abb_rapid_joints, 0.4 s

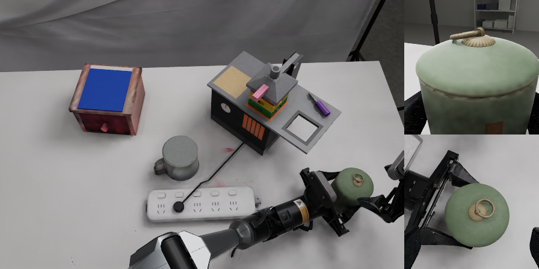R joints -54 90 -50 43 57 -105, 299 -364 134, 42 41 -81, 69 -72 -1, 98. L joints -60 164 -122 14 -29 -12, 323 -336 43, 38 -91 -14, -92 -38 0, 81. Camera 8 6 847, 51 -1 -86, -2 -100 0
T_ROB_R: MoveAbsJ [-53.5,90.4,-49.9,43.1,57.0,-104.8], vmax, fine, tool0;
T_ROB_R: g_MoveTo 98.2;
T_ROB_L: MoveAbsJ [-59.7,164.1,-122.2,13.7,-28.8,-11.7], vmax, fine, tool0;
T_ROB_L: g_MoveTo 80.5;

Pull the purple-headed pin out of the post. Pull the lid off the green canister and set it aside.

T_ROB_R: MoveAbsJ [-48.1,95.9,-47.0,48.9,47.9,-108.9], vmax, fine, tool0;
T_ROB_R: g_MoveTo 99.8;
T_ROB_L: g_MoveTo 39.7;
